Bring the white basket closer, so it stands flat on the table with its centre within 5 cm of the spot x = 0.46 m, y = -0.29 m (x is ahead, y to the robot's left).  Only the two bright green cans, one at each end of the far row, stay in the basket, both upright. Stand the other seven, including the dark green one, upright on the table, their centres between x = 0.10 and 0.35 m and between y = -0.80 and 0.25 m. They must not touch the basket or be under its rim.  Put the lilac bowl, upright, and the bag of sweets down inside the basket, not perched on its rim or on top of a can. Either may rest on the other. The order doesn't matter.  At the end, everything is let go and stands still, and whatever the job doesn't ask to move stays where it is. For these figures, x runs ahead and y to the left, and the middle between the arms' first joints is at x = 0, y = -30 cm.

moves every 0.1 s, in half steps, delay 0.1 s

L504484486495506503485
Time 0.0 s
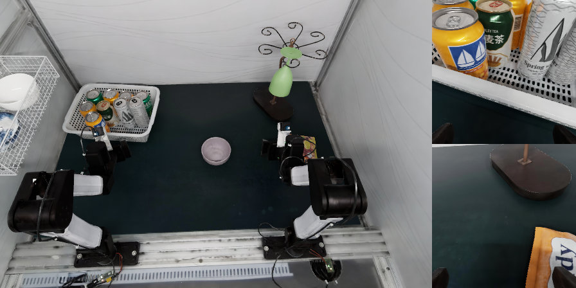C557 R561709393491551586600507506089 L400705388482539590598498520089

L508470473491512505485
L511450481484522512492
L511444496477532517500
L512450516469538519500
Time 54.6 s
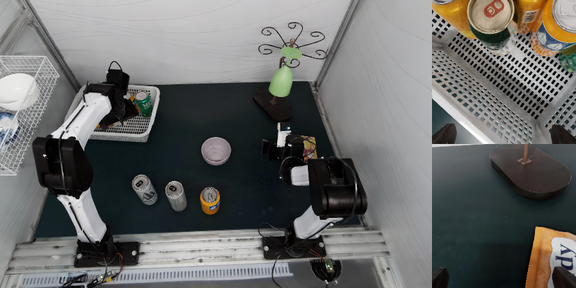C557 R562709393491551586600507506089 L404689403468587537583507555085

L457484558509496497500
L453482566511496496500
L455486556507496497500
L459488544505496497500
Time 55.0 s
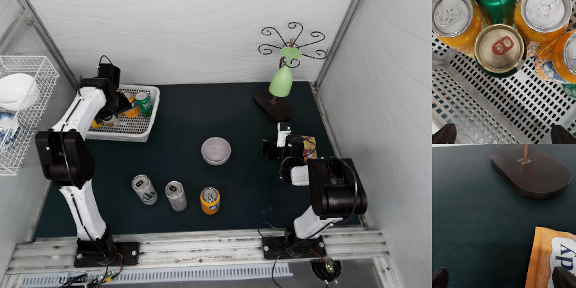C557 R562709393491551586600507506089 L398690410467587538581505558085

L470486538505498497500
L479486531
L482486526504500499500
L484486526
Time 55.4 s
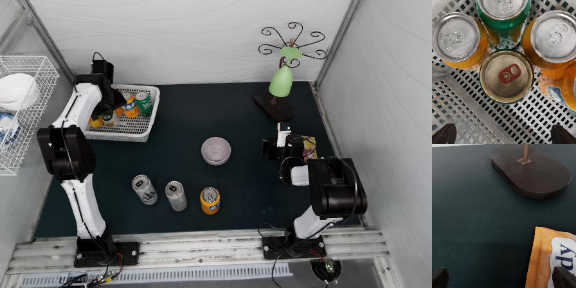C557 R562709393491551586600507506089 L393691415467587537579504561085

L484486524
L482484524504500499500
L482484522
L482484522
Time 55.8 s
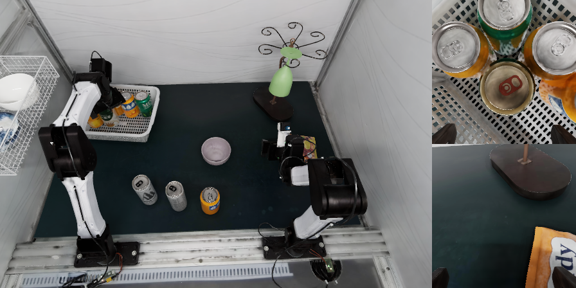C557 R562709393491551586600507506089 L391691417467587537578504562085

L489486517
L494486513
L496484512
L496482512
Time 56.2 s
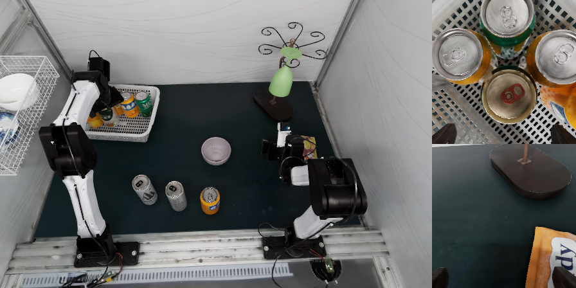C557 R562709393491551586600507506089 L390691418467587537578504562085

L496482512506502499500
L496482514506502499500
L496482514506502499500
L496482514506502499500
L496482514506502499500
L496482514
L496486512
L497492508
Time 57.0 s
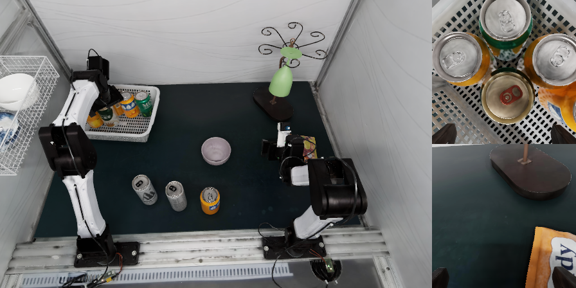C557 R562709393491551586600507506089 L390689419467586539578502562085

L499498504
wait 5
L495518509
L490538515
L492536513
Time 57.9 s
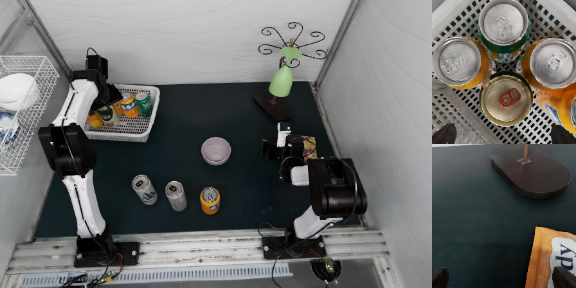C557 R562709393491551586600507506089 L389690420467586540579501562085

L490546511
L493546509
L493546509
L493540505
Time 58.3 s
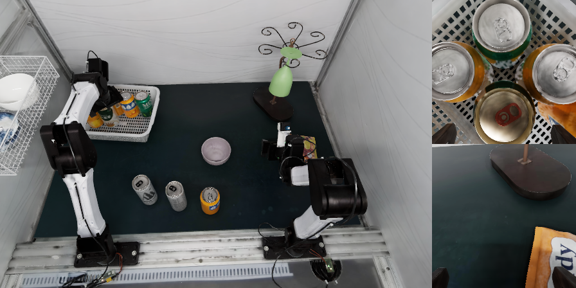C557 R562709393491551586600507506089 L387695422467586540579501562085

L493534503
L495530503
L495530503
L496534501
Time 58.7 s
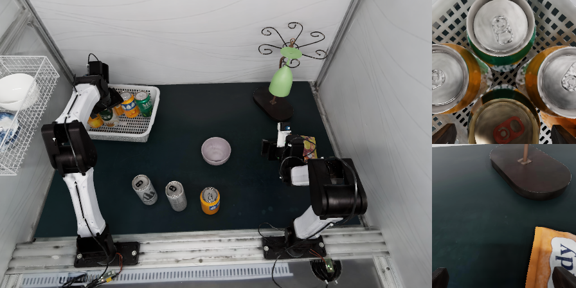C557 R562709393491551586600507506089 L386698423467585540579501562085

L496536499
L496534499
L498528500
L498522498
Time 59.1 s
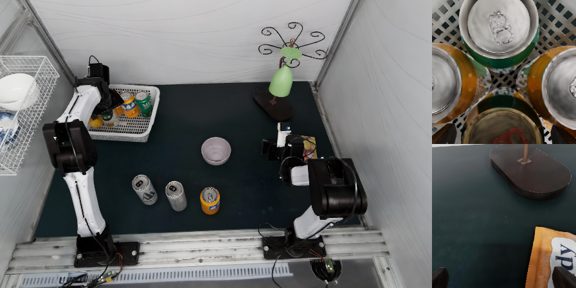C557 R562709393491551586600507506089 L386701424468586540579501561085

L498518498
L496514497
L496514497
L496514497
L496514497
L496514497
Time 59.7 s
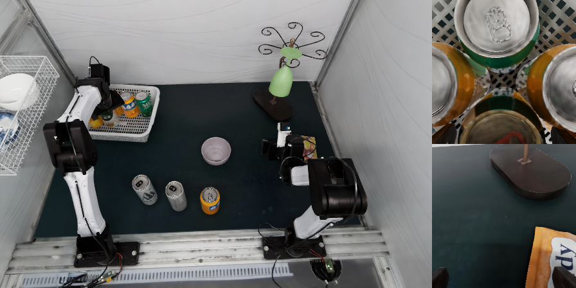C557 R562709393491551586600507506089 L386702424468586540579501561085

L496512497
L498508498
L498504498
hold
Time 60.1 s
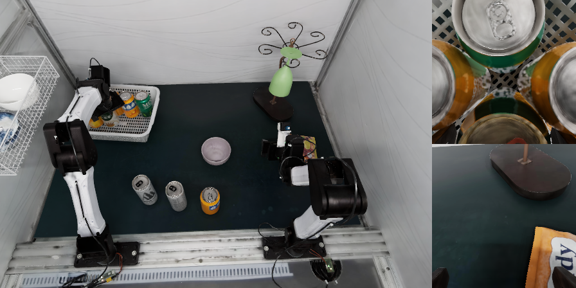C557 R562709393491551586600507506089 L386703424468586539579501561085

hold
hold
hold
L500498500500500500465
L500498500500500500465
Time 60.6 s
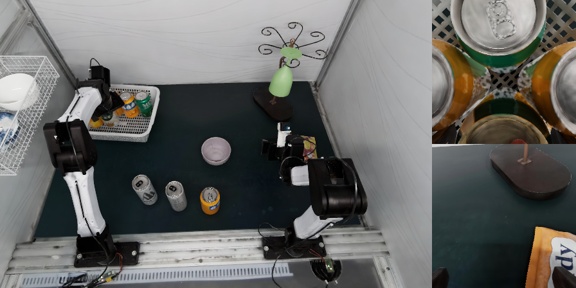C557 R562709393491551586600507506089 L386704424468586539579501561069

L500498498498500500480
L500500498498500502485
L500498498498500502485
L500498498498500502485
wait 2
L501460494
L503422492
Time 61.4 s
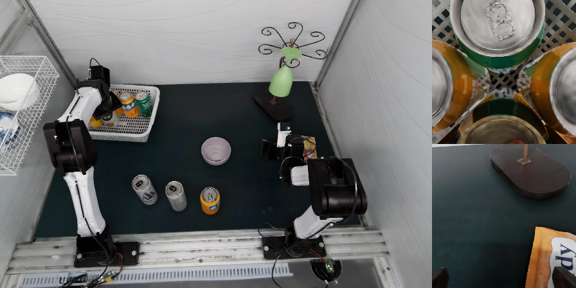C557 R562709393491551586600507506089 L386704424468586539579501561066

L513386470
L522354453506500503490
L533342430510498504490
L527354443514498504490
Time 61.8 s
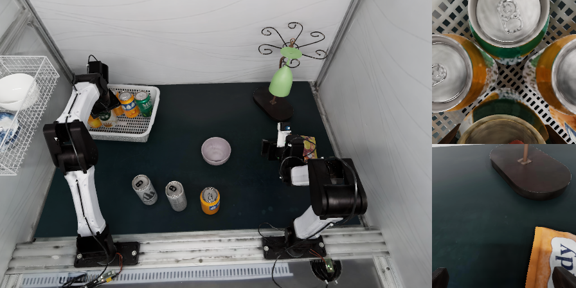C557 R562709393491551586600507506089 L387697418469590531579506561066

L534342436519498505490
L536346427519498505490
L539350407515496506490
L527376427515496506490
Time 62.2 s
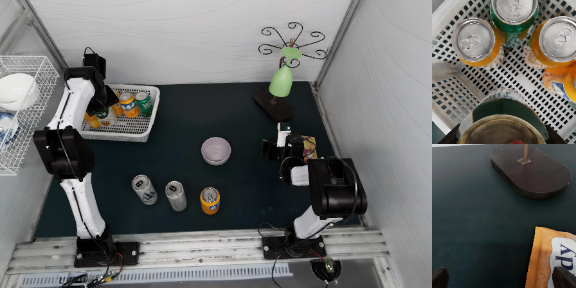C557 R562709393491551586600507506089 L393681408470589534580504560066

L524380421517496507490
L522388408515496506490
L510418394513494506490
L500440393515496506490
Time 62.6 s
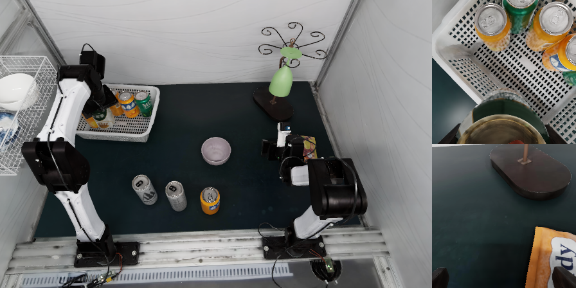C557 R562709393491551586600507506089 L397672398469589534580504560066

L489462403517496507490
L481484428521496507490
L476496448525496508490
L470504457525496508490
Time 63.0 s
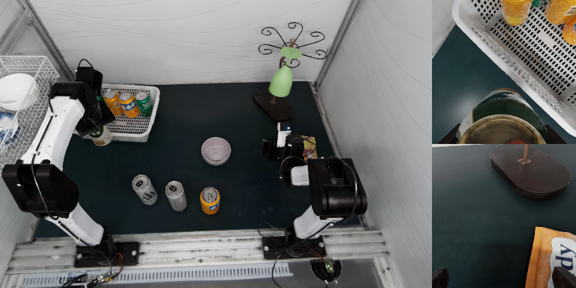C557 R562709393491551586600507506089 L398675381469590531580507560066

L466506460527498508490
L467506465527498506490
L469506467527500506490
L472510471527502506490
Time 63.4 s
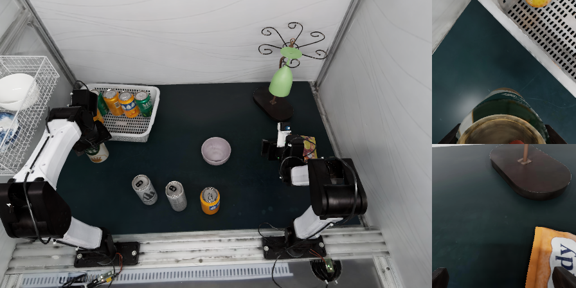C557 R562709393491551586600507506089 L392686368467589531578508562066

L476514474527504506490
L478518474528504504490
L480518485526504504490
L484514500526504504490
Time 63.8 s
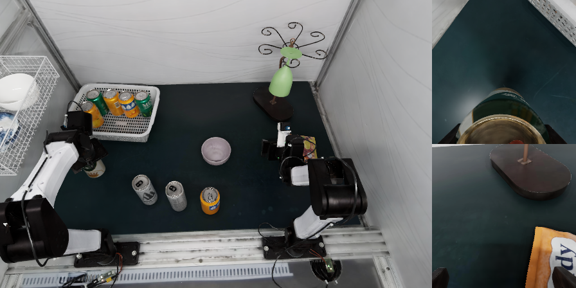C557 R562709393491551586600507506089 L389696358466589531578507563066

L490506513525504506490
L493496519528504504490
L494490523528504504490
L494484527526502504490
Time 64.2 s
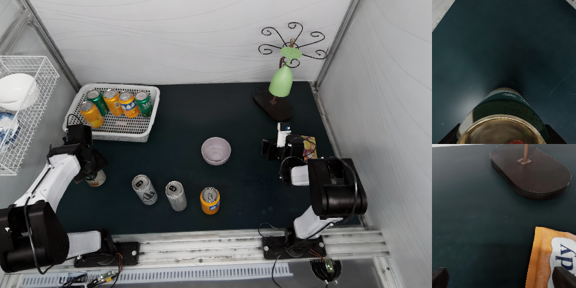C557 R562709393491551586600507506089 L388703356467589532578507562066

L493482529523502506490
L495482530523502506490
L496484526522502503490
L496488524520502503490
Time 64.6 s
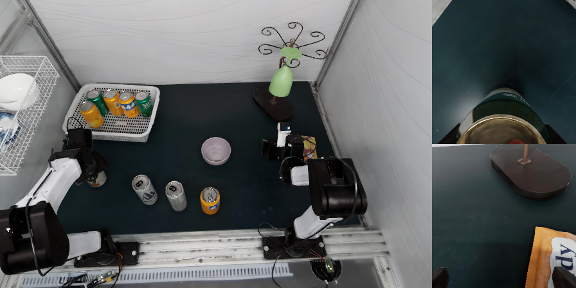C557 R562709393491551586600507506089 L388705356466588535578506562066

L496494524518502503490
L496496524518500503490
L496496524518500503490
L496496526516500502490
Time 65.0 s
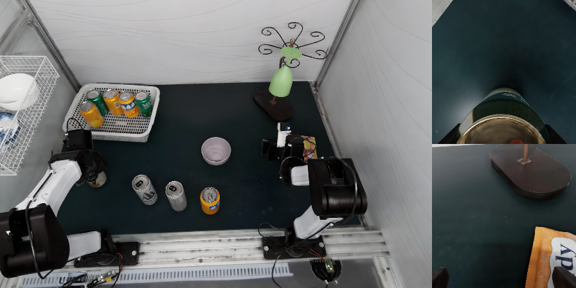C557 R562709393491551586600507506089 L388705356466587536579505561066

L494496525516500502490
L496496526516500502490
L496496526516500502490
L496496526516500502490
L496496526516500502490
L496496526516500502490
L496496524516500502490
L496496524516500502490
L496496524514500502490
L496496524514500502490
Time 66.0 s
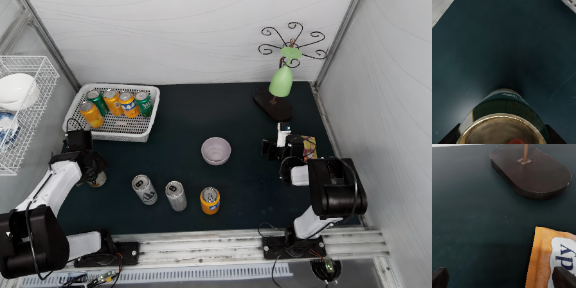C557 R562709393491551586600507506089 L387705356466587537579505561066

L496496524514500502490
L498496516514500502521
L499498506514500502521
L500498502512500502516
L500492500510500500500
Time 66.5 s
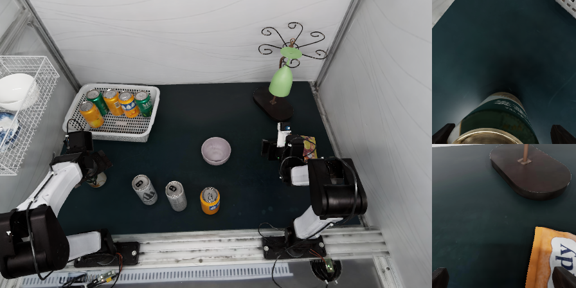C557 R562709393491551586600507506089 L387707356465586538579504561085

L508446501510500500500
L516406499510500500500
L513386534515502506500
L502388567522502512500
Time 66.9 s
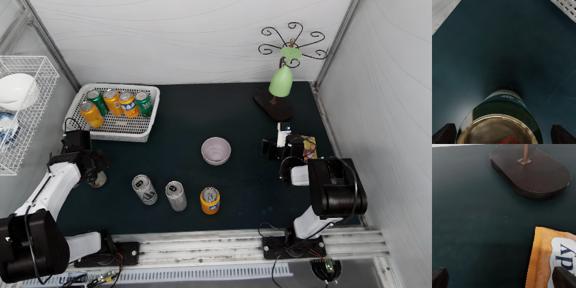C557 R562709393491551586600507506089 L388697358465584542579502561085

L492432578520502515500
L482470578516500515500
L479482586518500515500
L485474571520502513500
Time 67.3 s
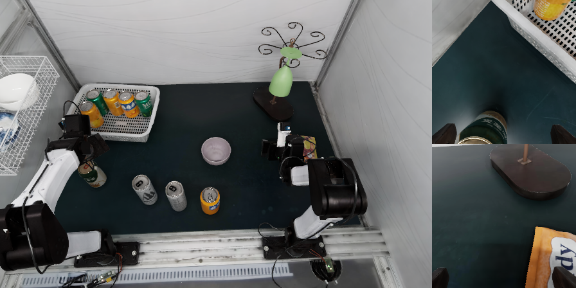C557 R562709393491551586600507506089 L386694369461580545579504561085

L481462580524502514500
L480456588526504516500
L478460604526504516500
L484464578520504513500
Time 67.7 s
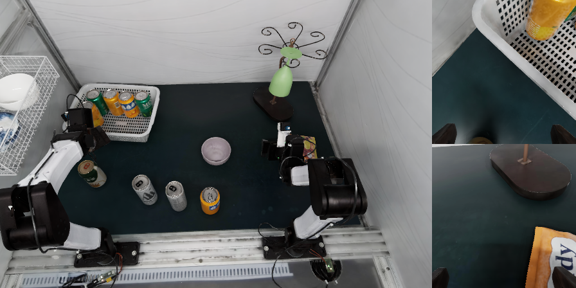C557 R562709393491551586600507506089 L383694381457575550579505561085

L482462578520504513500
L479458584520504515500
L476460602520504515500
L484464576516502513500
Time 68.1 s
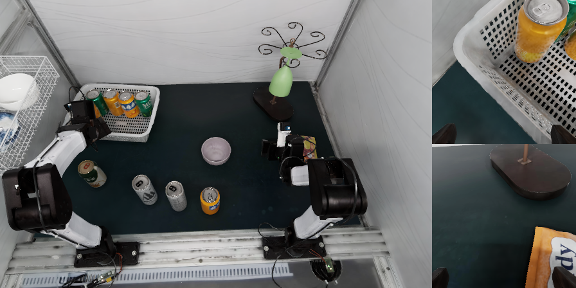C557 R562709393491551586600507506089 L381694390455572554580506559085

L484464574510502512500
L482462574506502511500
L479464582503502509500
L484476564499504508500
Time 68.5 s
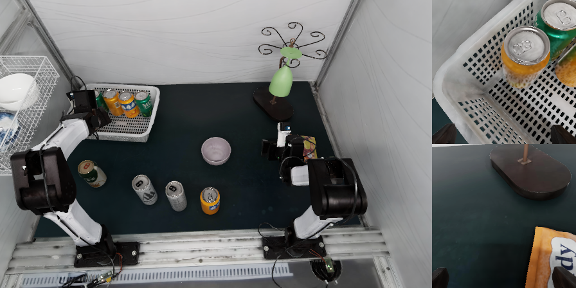C557 R562709393491551586600507506089 L377692405453568556581508559085

L489482545495504505500
L491484533495502505500
L489482529
L490484523497500504500
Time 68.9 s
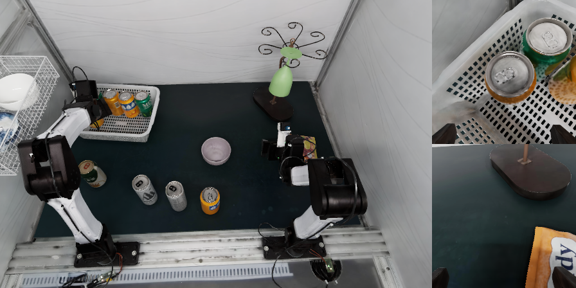C557 R562709393491551586600507506089 L376692412453569555581510557085

L491484519
L491484517497500504500
L493482517
L493482517
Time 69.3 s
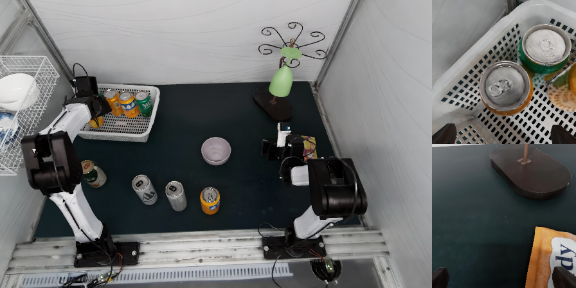C557 R562709393491551586600507506089 L375692415452570554582512557085

L494482515
L495482509
L495482505
L495482503
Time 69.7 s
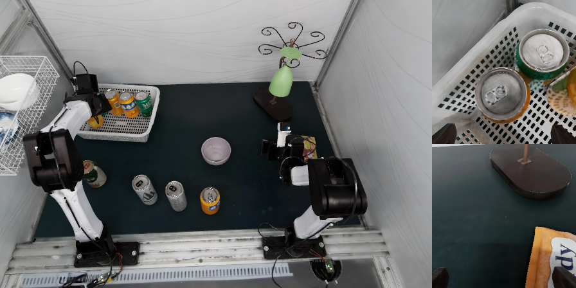C557 R562709393491551586600507506089 L375692416452570553582513556085

L495480503
L497480504
L497480504
L497480506
L497480506
L497480506
L497480504
L497480504
L497480506
L497480504
L488496512501504504500
L481512521501508504500
L482512522504508503500
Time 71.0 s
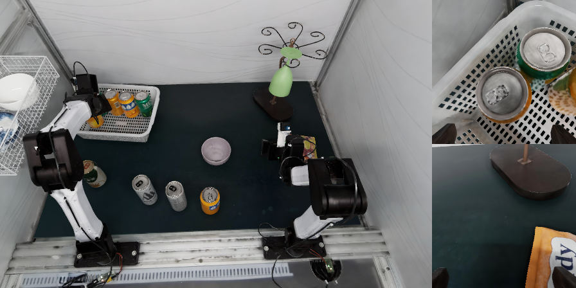C557 R562709393491551586600507506089 L374693416452570553582514556085

L484512526506506501500
L491506529508506499500
L495508530508506499500
L496504526508506499500
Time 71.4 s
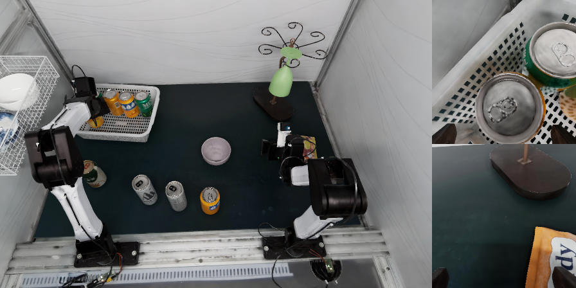C557 R562709393491551586600507506089 L371698418452571552582516555085

L496496526508504499500
L496490524510504500500
L496492526510504500500
L496494526510504500500
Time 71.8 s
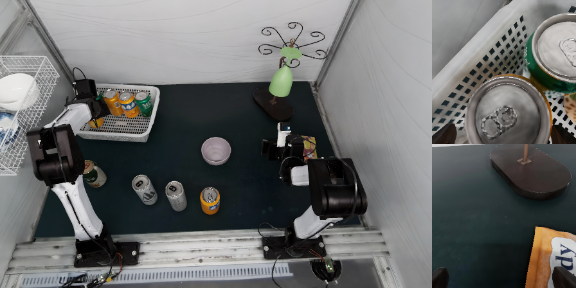C557 R562709393491551586600507506089 L370702419452571552582516554085

L496494526510504500500
L496494526508504499500
L499488522508504499500
L501482520510504500500
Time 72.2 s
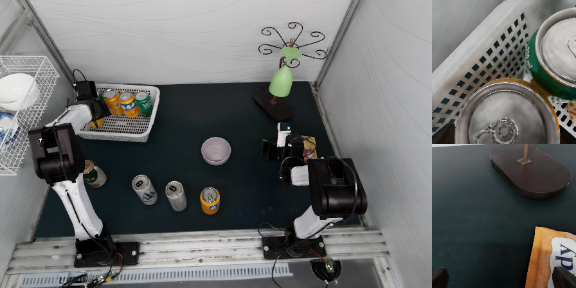C557 R562709393491551586600507506089 L369705420452571552582516554085

L503476519510504500500
L503476519510504500500
L503478517508504499500
L503478517508504499500
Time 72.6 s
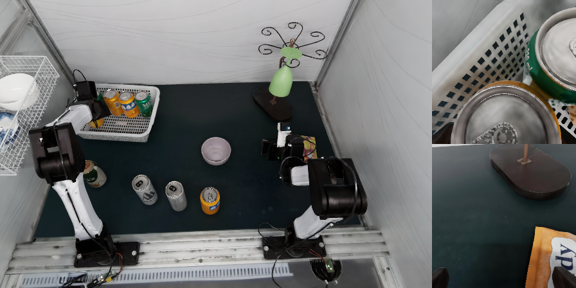C557 R562709393491551586600507506089 L368705421452571552583516554085

L503478517508504499500
L503478517508502499500
L503478517508502499500
L504480515508502499500
L504484511506502499500
L504486511506502499500
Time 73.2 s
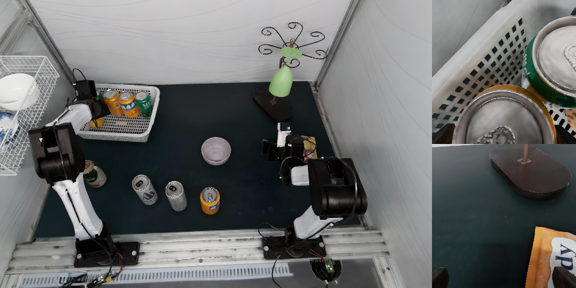C557 R562709393491551586600507506089 L368704422453570553583515554085

L504486511506502499500
L504486511506502499500
L502486510506502499500
L502486510506502499500
L503486509506502499500
L503486509
L503488507
L501488506
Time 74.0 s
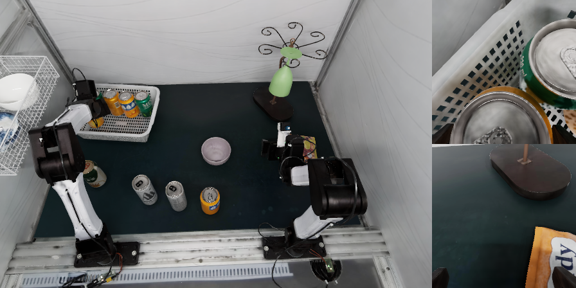C557 R562709393491551586600507506089 L369704422453570554583514554085

L501488506
L501488506
L501488506
L501488506
L501488506
L501488506
L501488504
L501488504
L499488504
L500490502
L500490502
L500490502
L500490502
L500490502
L500492502
L500492500
L500492500
L500492500
L500492500
L500492500
L500492500502500500465
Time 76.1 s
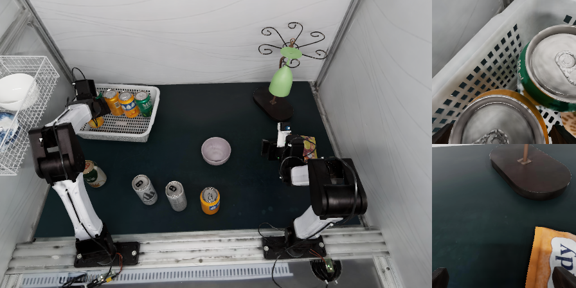C557 R562709393491551586600507506089 L369703423454570555583513554085

L500492500502500500465
L500492500502500500481
L502494500502500500482
L500494500502500500482
L500494500502500500482
L500494500
L500494500
L504454499
L506414499
